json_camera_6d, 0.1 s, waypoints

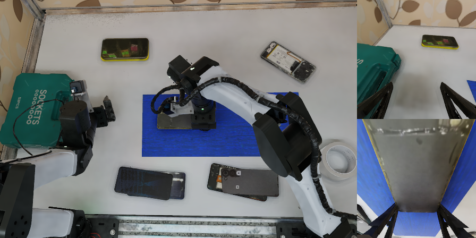R 80 -6 887, 15 37 92, 2 -93 37, 74. L -260 -50 881, -10 -60 80, 99 -15 2, 95. Camera 847, -6 -37 -93
{"right": {"position": [0.080, -0.006, 0.887], "rotation": [-0.988, 0.035, 0.150, 0.023, -0.929, 0.370], "gripper": 0.074}, "left": {"position": [-0.260, -0.050, 0.881], "rotation": [-0.107, -0.790, -0.603, 0.989, -0.146, 0.016], "gripper": 0.095}}

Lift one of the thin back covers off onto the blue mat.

{"right": {"position": [0.080, -0.006, 0.889], "rotation": [-0.988, 0.038, 0.152, 0.020, -0.931, 0.364], "gripper": 0.069}, "left": {"position": [-0.260, -0.050, 0.881], "rotation": [-0.107, -0.790, -0.604, 0.989, -0.146, 0.016], "gripper": 0.095}}
